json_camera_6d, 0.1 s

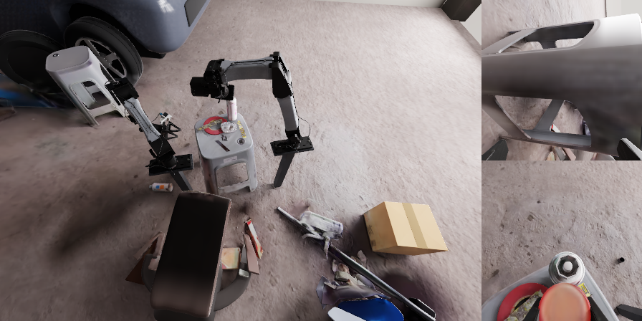R -66 -325 910, 16 -26 95, 98 17 -12, 36. L -383 -165 1133, 88 13 45, 47 -28 -84, 94. Camera 820, -1 -52 -86
{"right": {"position": [-0.066, -0.325, 0.910], "rotation": [0.130, -0.952, -0.277, 0.978, 0.168, -0.120], "gripper": 0.036}, "left": {"position": [-0.383, -0.165, 1.133], "rotation": [-0.021, -0.951, 0.309, 0.472, -0.282, -0.836], "gripper": 0.094}}

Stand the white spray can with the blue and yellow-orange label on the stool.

{"right": {"position": [-0.065, -0.326, 0.910], "rotation": [0.129, -0.949, -0.286, 0.978, 0.169, -0.121], "gripper": 0.000}, "left": {"position": [-0.406, -0.126, 1.151], "rotation": [-0.130, -0.877, 0.463, 0.527, -0.457, -0.717], "gripper": 0.094}}
